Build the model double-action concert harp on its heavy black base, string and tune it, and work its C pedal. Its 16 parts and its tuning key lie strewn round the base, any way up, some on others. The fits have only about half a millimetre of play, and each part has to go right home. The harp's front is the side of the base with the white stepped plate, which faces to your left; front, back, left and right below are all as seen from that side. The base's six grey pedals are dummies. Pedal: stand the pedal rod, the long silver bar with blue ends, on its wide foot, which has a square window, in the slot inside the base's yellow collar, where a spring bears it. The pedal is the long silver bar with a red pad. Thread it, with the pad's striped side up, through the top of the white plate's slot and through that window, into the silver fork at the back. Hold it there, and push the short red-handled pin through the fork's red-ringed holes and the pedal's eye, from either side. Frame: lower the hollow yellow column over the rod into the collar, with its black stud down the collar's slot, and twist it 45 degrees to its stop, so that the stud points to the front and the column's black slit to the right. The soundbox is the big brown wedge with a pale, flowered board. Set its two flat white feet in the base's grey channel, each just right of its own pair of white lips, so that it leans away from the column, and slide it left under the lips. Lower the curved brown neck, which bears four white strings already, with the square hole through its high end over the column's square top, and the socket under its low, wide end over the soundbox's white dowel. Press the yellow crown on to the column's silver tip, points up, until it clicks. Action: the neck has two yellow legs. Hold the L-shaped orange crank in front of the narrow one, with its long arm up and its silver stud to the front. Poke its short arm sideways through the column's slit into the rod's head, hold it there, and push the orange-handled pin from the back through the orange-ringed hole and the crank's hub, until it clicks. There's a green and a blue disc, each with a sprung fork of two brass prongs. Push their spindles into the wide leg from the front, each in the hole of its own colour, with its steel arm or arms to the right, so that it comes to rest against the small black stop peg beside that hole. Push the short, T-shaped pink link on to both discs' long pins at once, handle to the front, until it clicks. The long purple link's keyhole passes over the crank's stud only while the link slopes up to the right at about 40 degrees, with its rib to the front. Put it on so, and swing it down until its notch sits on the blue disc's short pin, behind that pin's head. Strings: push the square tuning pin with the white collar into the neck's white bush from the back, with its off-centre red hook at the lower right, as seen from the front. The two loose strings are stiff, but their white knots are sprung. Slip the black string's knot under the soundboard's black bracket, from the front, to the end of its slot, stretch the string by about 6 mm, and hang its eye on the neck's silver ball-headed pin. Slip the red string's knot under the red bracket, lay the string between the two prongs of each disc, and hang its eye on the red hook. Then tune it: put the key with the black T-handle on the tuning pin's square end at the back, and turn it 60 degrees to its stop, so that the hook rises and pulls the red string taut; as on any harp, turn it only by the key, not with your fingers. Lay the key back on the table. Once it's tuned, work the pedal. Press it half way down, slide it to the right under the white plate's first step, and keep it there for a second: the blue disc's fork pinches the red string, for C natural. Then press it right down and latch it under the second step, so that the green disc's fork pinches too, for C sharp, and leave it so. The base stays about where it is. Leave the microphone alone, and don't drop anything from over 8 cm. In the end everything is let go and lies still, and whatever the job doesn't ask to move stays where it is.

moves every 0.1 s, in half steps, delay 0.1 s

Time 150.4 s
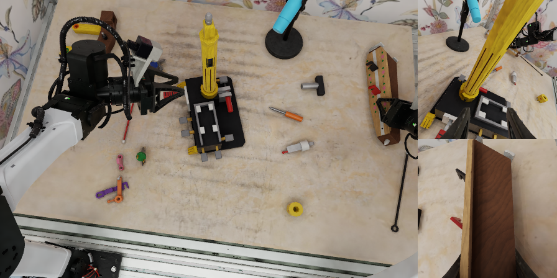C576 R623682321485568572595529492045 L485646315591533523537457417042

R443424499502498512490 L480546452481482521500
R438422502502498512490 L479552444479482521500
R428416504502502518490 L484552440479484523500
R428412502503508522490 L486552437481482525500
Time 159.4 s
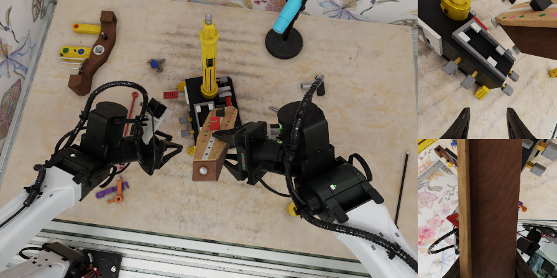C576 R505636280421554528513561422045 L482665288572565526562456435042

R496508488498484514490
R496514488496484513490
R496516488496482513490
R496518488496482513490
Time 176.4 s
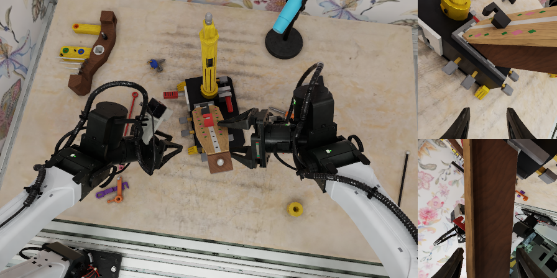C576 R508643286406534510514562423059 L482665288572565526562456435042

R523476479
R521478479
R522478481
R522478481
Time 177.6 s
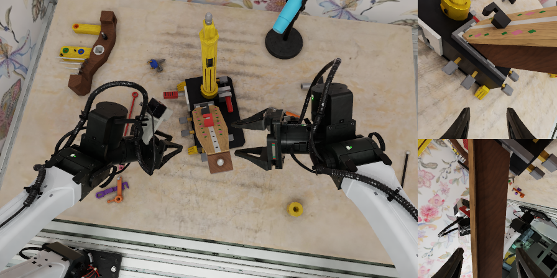C576 R515640284406534509515562423059 L482665288572565526562456435042

R503490494
hold
hold
hold
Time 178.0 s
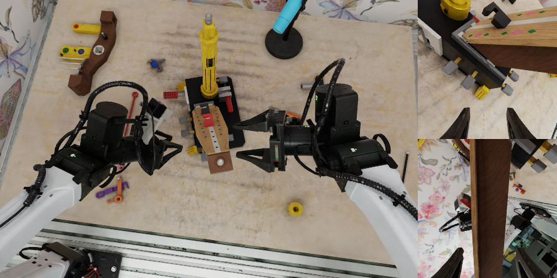C576 R515638283406532508515562423059 L482665288572565526562456435042

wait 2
L482500517497492504500
L464502533495486511500
L446502548492480515500
L430506562493474521500
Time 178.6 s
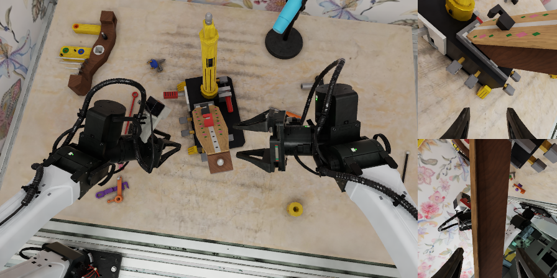C576 R515638283406532508515562423059 L480664290570566527565456437042

L427516556491474523500
L424522548489476526500
L419522547487476526500
L416520549487476526500
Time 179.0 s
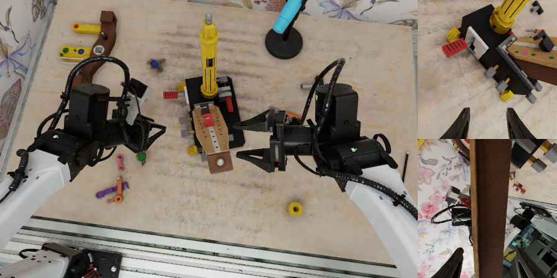C576 R515638283406532508514562423059 L470663299561572535576461448042

L412516548487476526513
L411516544488478528513
L410516540486478528507
L410516538484480528500
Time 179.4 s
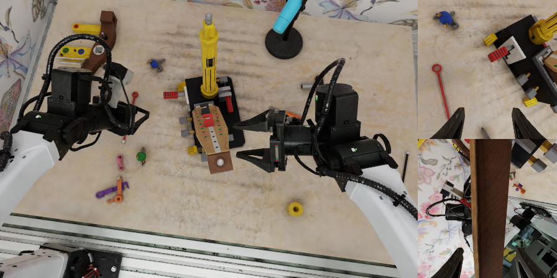C576 R515638283406532508514562423059 L457663308548578539586467460054

L408516534482480531500
L405516533480482531500
L405514529480484531500
L405514527478484531500
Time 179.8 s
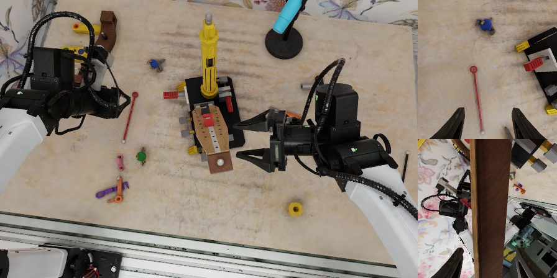C576 R515638283406532508514562423059 L445662317534585540593476472054

L404516525476486531500
L404518523476488531500
L402522519474488530500
L405524515473490528500
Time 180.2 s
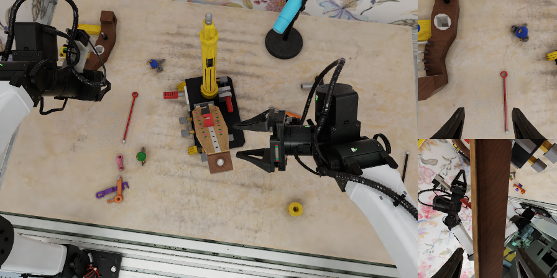C576 R515638283406532508514562423059 L431661325520591537597486481054

L432524501479494521500
L443530497480494519500
L451534494482494515500
L448534505483494512500
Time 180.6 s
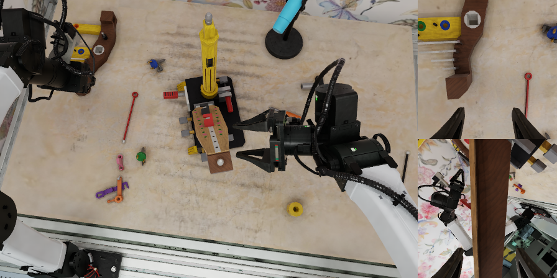C576 R515638283406532508515562423059 L422662328511594532599493486054

L448534505485494512500
L460528501487496510500
L469526498489498510500
L475524497489498508500
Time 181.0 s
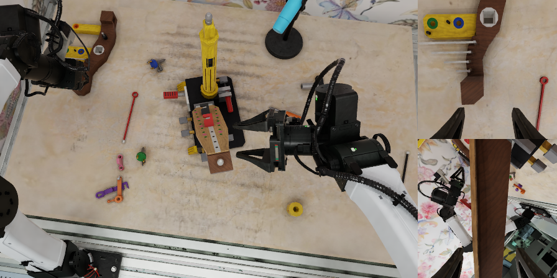C576 R515638283406532508514562423059 L417665330507595529599496489054

L473526497491496505500
L472528500491496505500
L472530500491496505500
L474528501493496505500
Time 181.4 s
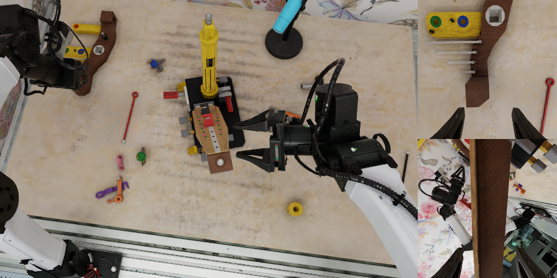C576 R515638283406532508514562423059 L415667331506596528599496490054

L480524501493498505500
L484518500495498505500
L484516500495498505500
L486514500495500505500
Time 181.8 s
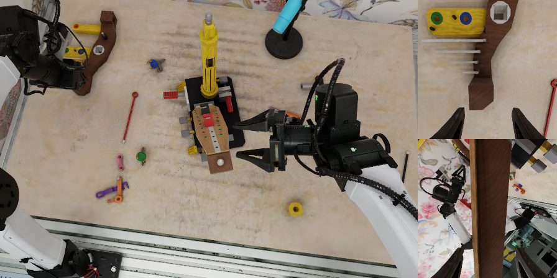C576 R515638283406532508514562423059 L414668331506596527600496491054

L486514500495498505500
L486516500495498505500
L487514496495500505500
L491510495
L496504497
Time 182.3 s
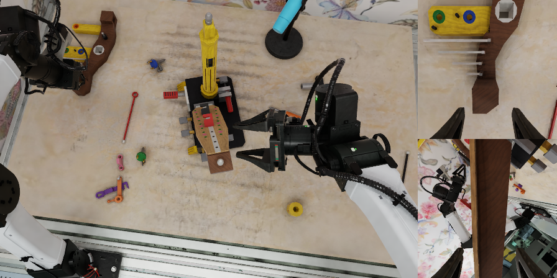C576 R515638283406532508514562423059 L412670331504597526600498492054

hold
hold
hold
hold
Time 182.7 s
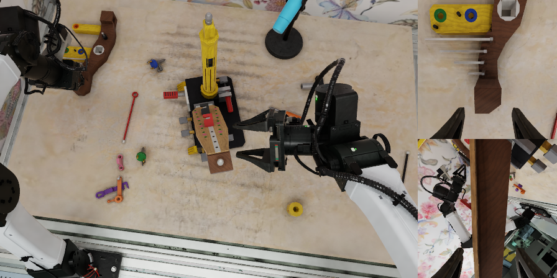C576 R515638283406532508514562423059 L411670331503597525600499491054

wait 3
L502508502
L505518505
L505526507
L505532509
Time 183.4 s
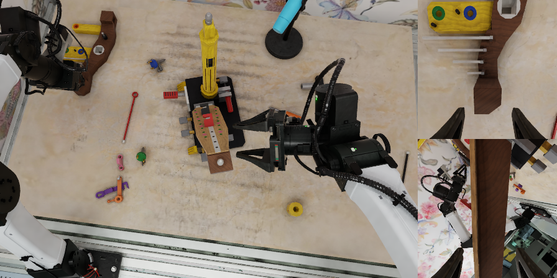C576 R515638283406532508514562423059 L411671331503597524600499491054

L505534509
L505536507
L505536507
L505536507
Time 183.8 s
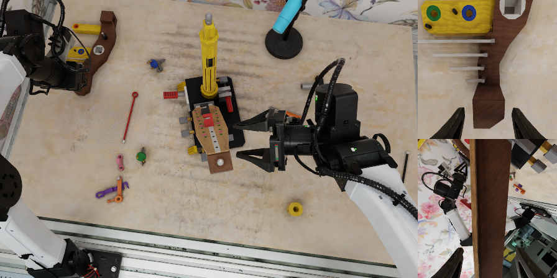C576 R515638283406532508514562423059 L411675332503597525600499491054

L505528505
L504526501
L504524501
L506524501
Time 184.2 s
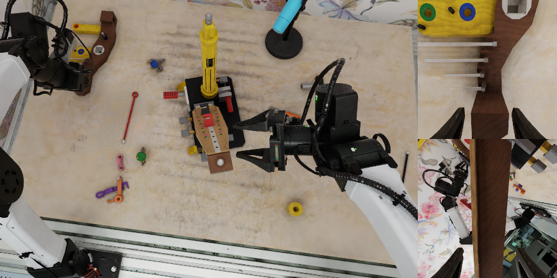C576 R515638283406532508514562423059 L411678334503597525600499491054

L506526501
L506530501
L506526499
L506522499
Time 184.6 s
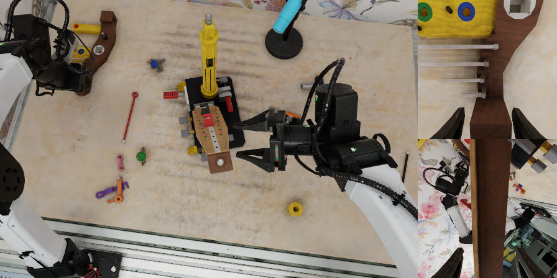C576 R515638283406532508514562423059 L411680334503597525600499491054

L504516497
L504512497
L505512495
L505512495
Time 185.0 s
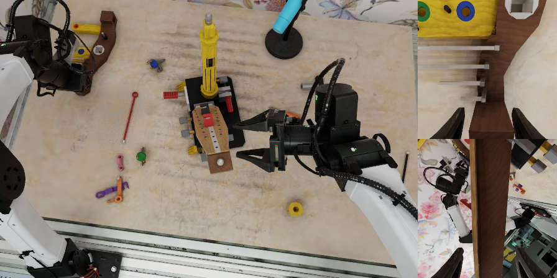C576 R515638283406532508514562423059 L411681335503597525600499491054

L503510496
L504504499
hold
hold
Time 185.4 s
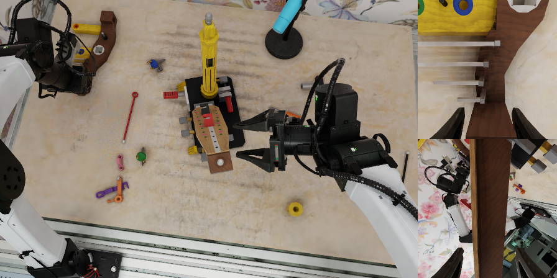C576 R515638283406532508514562423059 L411682334503597525600499491054

hold
hold
hold
L502500500500502500460
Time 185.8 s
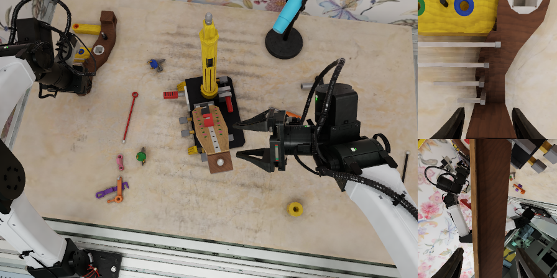C576 R515638283406532508514562423059 L411682334503597525600499492054

L502500500500502500460
L500500500500500500465
L500500498500500500468
L500500498500500500468
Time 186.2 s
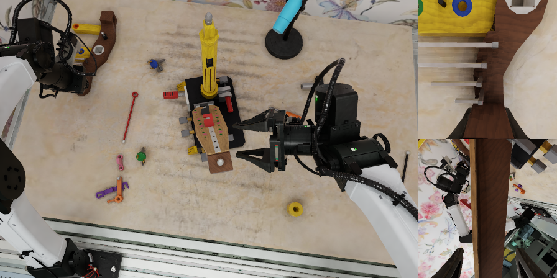C576 R515638283406532508514562423059 L411682334503597525600499492033

L500500498500500500468
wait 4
L500478498
L500456498
L497440492
L492422487
L491412479
L491402477
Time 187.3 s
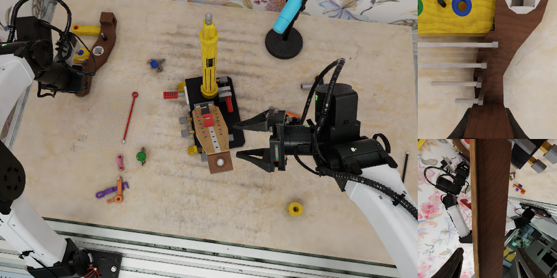C576 R515638283406532508514562423059 L412680332503598522600498492033

L491412491508500501490
L491422507514500502490
L491432521518500502490
L490434530521500503490
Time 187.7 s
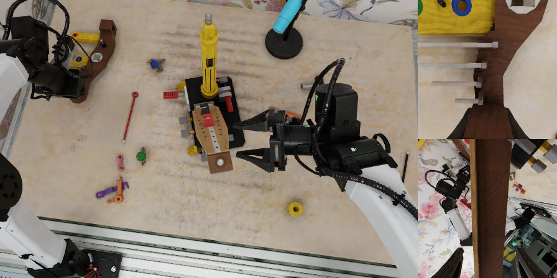C576 R515638283406532508514562423059 L412677326504599516600498492033

L490434530521500503490
L490434530521500503490
L490440530520500501490
L491454525516500502490
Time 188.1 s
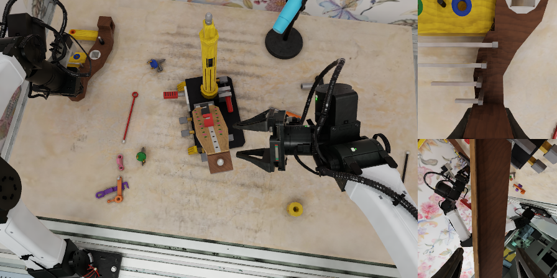C576 R515638283406532508514562423059 L412673327503598519600499492033

L494478515510500501490
L499502506
L503512504
L503512504
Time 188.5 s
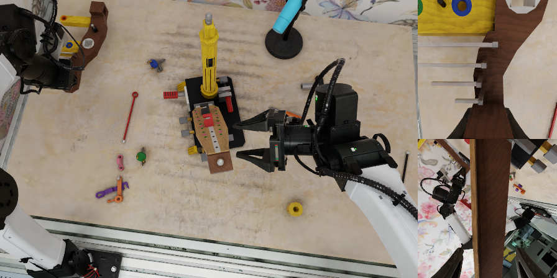C576 R515638283406532508514562423059 L411667330502597525600500492033

L502512502
L502512502
L502512500
L502512498
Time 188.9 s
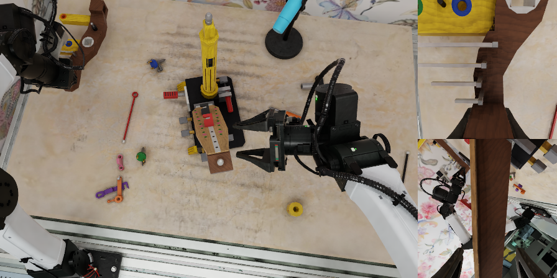C576 R515638283406532508514562423059 L411667331502597526600500492033

L503512496
L503512496
L501510496
L502508498
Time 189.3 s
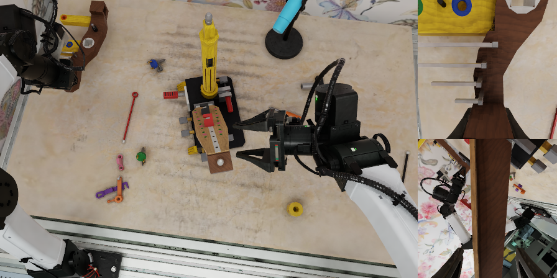C576 R515638283406532508514562423059 L411668330502597526600500492033

L502506500
L502506500
L502506500
L502504500
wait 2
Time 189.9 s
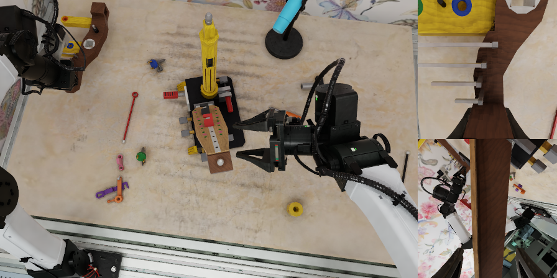C576 R515638283406532508514562423059 L411669330502597525600500492033

hold
R502492502508502497500 L519482493502498500490
R505482505515504494500 L536466485506496501490
R510470511527504490500 L551446477512490500490
R512454513537506489500 L567420473518488502490
R511452509535504491500 L553410487522490501490
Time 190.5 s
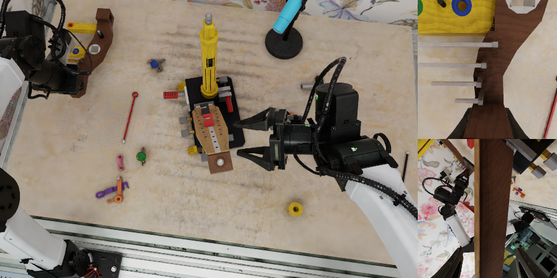C576 R516638284407535511515565426059 L416669327503597523600499493033

R513448508537504489500 L545402492527486503490
R513446510539506487500 L541410487526484501490
R511456509533506490500 L532432482520484501490
R513450506535506487500 L544424478524486499490
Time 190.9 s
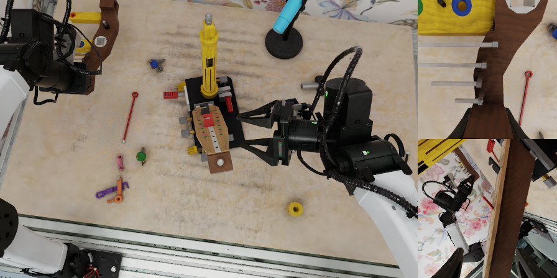C576 R517632286409537519518576438059 L425659324504595531600498496033

R513444508541506487500 L550414481528484498490
R512430513548506484500 L555402477534484496490
R512422513552506481500 L561394476539484493490
R511416511554508479500 L559392476541482489490
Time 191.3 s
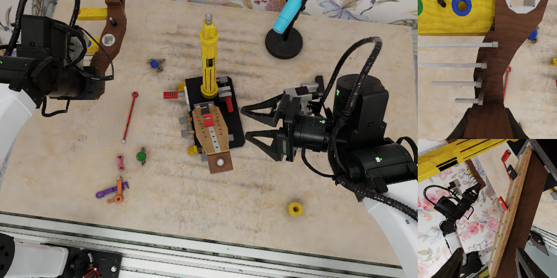C576 R519625289412538528521585452059 L435651319505592539600495498033

R511416511555510477500 L555396477541480487490
R509416505553510477500 L554398479540482485490
R506414503553510477500 L553400477540482483490
R506410503553512477500 L553398477542484478490
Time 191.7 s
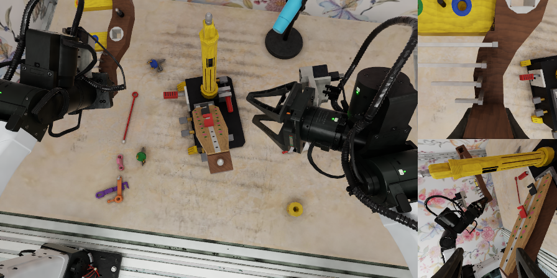C576 R520613292417538542529592474059 L447640313511585551599487500033

R510408501553512477500 L555396477543484476490
R510404501555514475500 L554396479543486472490
R512402498555514475500 L552396481542486470490
R514402496553516475500 L550398481540486468490
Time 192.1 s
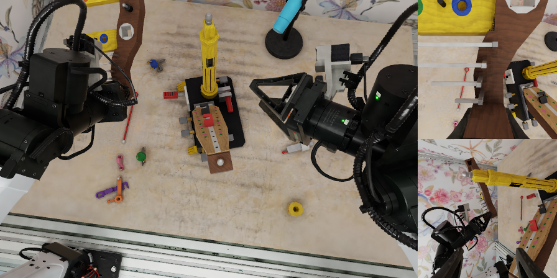C576 R521599293425534556540592498059 L459629305522575562596474498033

R515404492551516475500 L550398481540488466490
R517408488547516478500 L550398481539490462490
R516410484546516480500 L548396480537490461490
R515414480542516480500 L548394480537492459490
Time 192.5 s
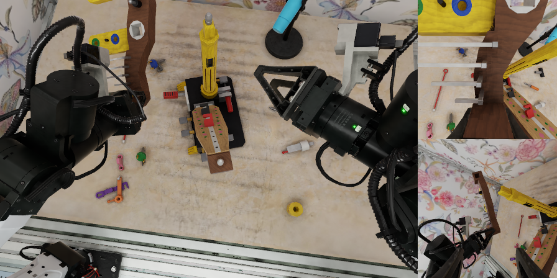C576 R522588293431528566549586514059 L468622299531566568592462495033

R515414478540518483500 L548392480535492459490
R513414474540518483500 L545392478533494457490
R514414470540518483500 L543392476530494456490
R511414462540518481500 L541394474528494454490
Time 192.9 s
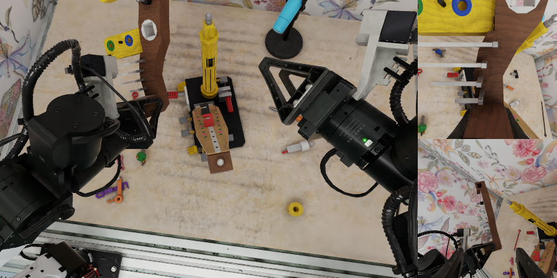C576 R522577291437521575557578527059 L478614293544554572584447489033

R509412459540518479500 L540392470526496452490
R502416453541518474500 L538392471524496450490
R498424452540520470500 L536392469524498450490
R492440457538520465500 L534392467522498451490
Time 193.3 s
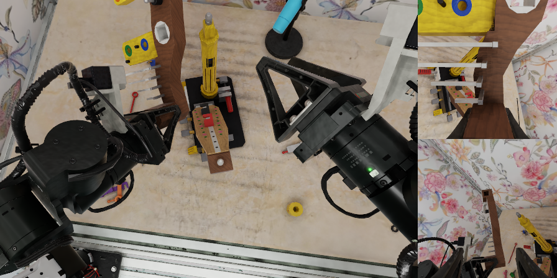C576 R520564285442512581566565538059 L487606287556543571573434483033

R489450465537520461500 L533392463519500449490
R493460477533522459500 L531390462517500449490
R490474487531524458500 L529390460515502448490
R488488498525524458500 L527390460513502448490
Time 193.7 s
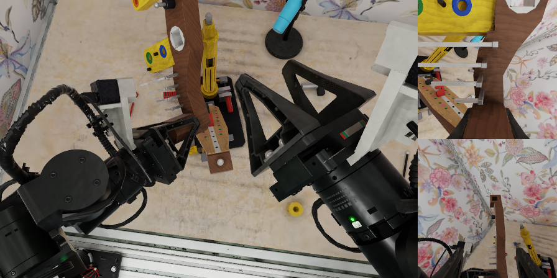C576 R515556278447506585578544545059 L496598279567531568559422478033

R488496502521522461500 L525390458511504448490
R495494505518522465500 L523390457509504448490
R499490504516520472500 L519392459509504448490
R502490502513516480500 L508402471510500456490
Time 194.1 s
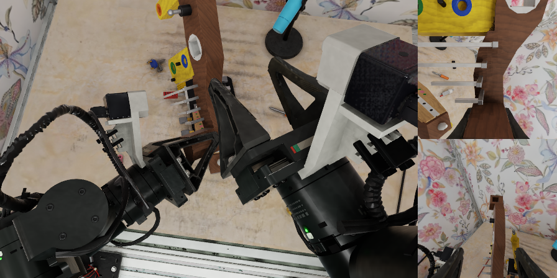C576 R510555278455507589588521543059 L504591270577519561541412476033

R502492502510512483500 L501406478511498458490
R503492504508510487500 L498412482509498462490
R498492502507510489500 L497416480507498465490
R498496502505508489500 L496422482508498467490
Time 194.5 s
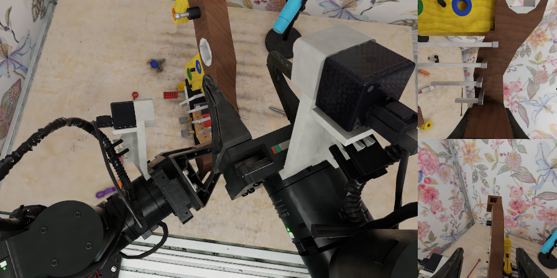C576 R509555279459507591591513540059 L507586267580512559531408476033

R498496500505506493500 L494426487508496471490
R498498502503506494500 L491428491508496473490
R497498504503506494500 L491432491509496475490
R491500507503506494500 L493432491509496475490
